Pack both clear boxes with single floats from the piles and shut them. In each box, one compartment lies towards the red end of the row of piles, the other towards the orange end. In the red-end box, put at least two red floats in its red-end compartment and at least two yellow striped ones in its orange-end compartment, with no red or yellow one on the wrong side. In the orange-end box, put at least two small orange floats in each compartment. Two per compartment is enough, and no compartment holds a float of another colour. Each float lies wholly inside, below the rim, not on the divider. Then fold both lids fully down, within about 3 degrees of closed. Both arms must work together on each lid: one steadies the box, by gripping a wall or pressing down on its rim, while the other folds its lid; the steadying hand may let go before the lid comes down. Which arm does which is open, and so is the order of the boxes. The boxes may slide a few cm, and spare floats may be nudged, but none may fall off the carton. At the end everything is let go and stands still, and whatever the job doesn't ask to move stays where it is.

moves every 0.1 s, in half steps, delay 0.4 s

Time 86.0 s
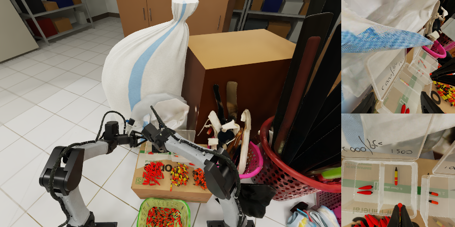C545 R484682361498589546600500504004 L461678375590529532542454422060

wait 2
R499506506
R499512514
R499528527
R496540535
R497548537
R496554535
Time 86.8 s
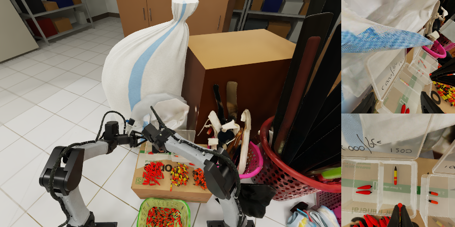C545 R484682361499589545600499504004 L461678375590529532542454422060

R498550525
R495542519
R497520515501498506496
R494506513501498506496
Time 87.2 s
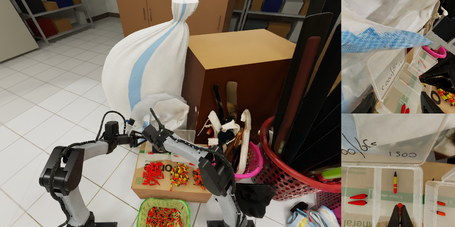C545 R484689364500589545600498504004 L461678375590529532542454422060

R496498511
R497498509
R496482503496488503514
R496462499494480503512
